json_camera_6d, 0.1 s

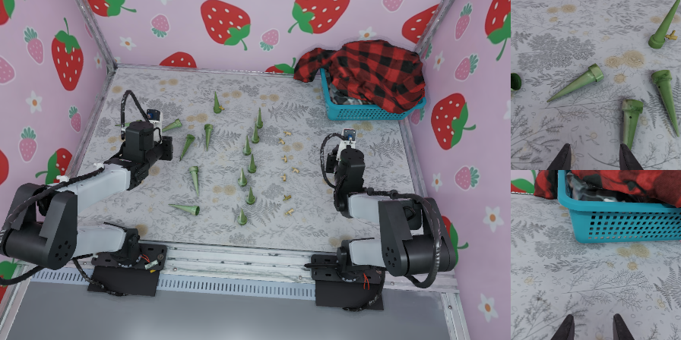R 273 -66 934, 18 -62 76, 98 9 -17, 29. L -285 -97 936, 7 -43 90, 100 9 -3, 36. Camera 876, 2 -49 -87
{"right": {"position": [0.273, -0.066, 0.934], "rotation": [-0.038, -0.780, -0.625, 0.982, 0.086, -0.166], "gripper": 0.029}, "left": {"position": [-0.285, -0.097, 0.936], "rotation": [0.072, -0.900, -0.429, 0.995, 0.093, -0.029], "gripper": 0.036}}

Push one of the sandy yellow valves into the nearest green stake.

{"right": {"position": [0.258, -0.062, 0.934], "rotation": [-0.016, -0.860, -0.511, 0.982, 0.082, -0.168], "gripper": 0.023}, "left": {"position": [-0.262, -0.087, 0.911], "rotation": [0.168, -0.912, -0.373, 0.981, 0.191, -0.025], "gripper": 0.035}}
